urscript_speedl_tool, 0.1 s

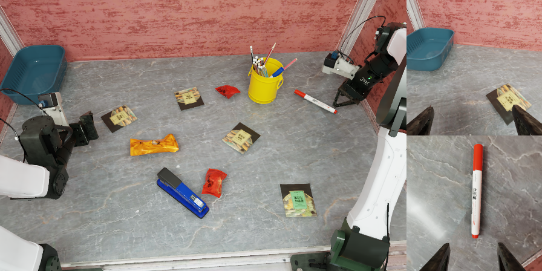R 408 630 601, -26 95 18, 61 2 79, 55. L -345 588 490, -12 28 95, 99 -6 15, 92. Camera 697, 0 81 59, 100 0 0

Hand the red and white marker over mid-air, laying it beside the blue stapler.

speedl(in_tool([-0.013, -0.013, 0.070, 0.02, -0.05, 0.09]), a=5) # right
rq_move(123) # right
speedl(in_tool([0.000, 0.000, 0.000, 0.00, 0.00, 0.00]), a=5) # left
rq_move(0) # left
